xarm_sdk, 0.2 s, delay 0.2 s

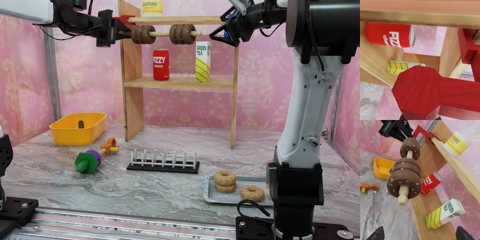R 336 -156 394, 51 84 -18, 73 -32 60, 74. L 427 124 378, 76 -63 -16, 16 -6 99, 13. Camera -508 -185 358, 96 15 -25, 16 -99 0
right.set_servo_cartesian([335.7, -155.5, 393.7, 107.1, -51.1, 135.2])
right.set_gripper_position(658)
left.set_servo_cartesian([427.1, 124.4, 377.5, 99.4, 2.8, 51.0])
left.set_gripper_position(118)

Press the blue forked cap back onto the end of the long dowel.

right.set_servo_cartesian([375.0, -219.2, 446.6, 92.6, -12.8, 142.0])
right.set_gripper_position(663)
left.set_servo_cartesian([431.5, 119.6, 377.3, 99.6, 2.8, 54.8])
left.set_gripper_position(0)
